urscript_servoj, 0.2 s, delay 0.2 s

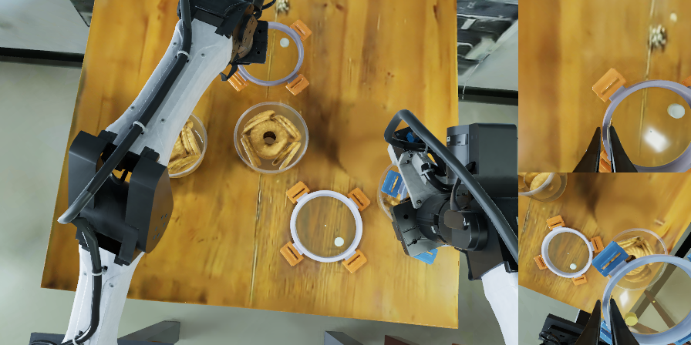R joints 3 77 63 -65 -4 -21, 260 -202 143, 20 9 -98, 41 -91 0, 8. L joints -19 144 131 -57 -6 -18, 541 61 51, 35 0 -94, 0 -100 0, 8. Camera 155 2 782, 23 1 -97, 7 -100 1
servoj([0.0588, 1.3512, 1.1022, -1.1283, -0.0718, -0.3591]) # right
rq_move(232) # right
servoj([-0.3344, 2.5186, 2.2857, -1.0012, -0.1091, -0.3219]) # left
rq_move(232) # left

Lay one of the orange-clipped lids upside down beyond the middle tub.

rq_move(255) # right
servoj([-0.3335, 2.5315, 2.1959, -0.9029, -0.1048, -0.3206]) # left
rq_move(255) # left
